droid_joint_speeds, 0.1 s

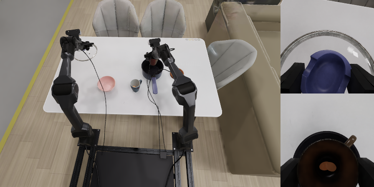R joints 22 117 -111 -6 53 11, 511 -105 196, 56 14 -82, 24 -97 -1, 68. L joints 9 108 -108 1 55 -3, 507 359 265, 64 10 -76, 16 -99 0, 52. Camera -193 -46 955, 48 3 -88, 4 -100 -1

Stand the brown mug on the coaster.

[-0.05, -0.03, 0.04, 0.01, -0.02, -0.02, 0.67, 0.00, 0.00, 0.00, 0.00, 0.00, 0.00, 0.86]
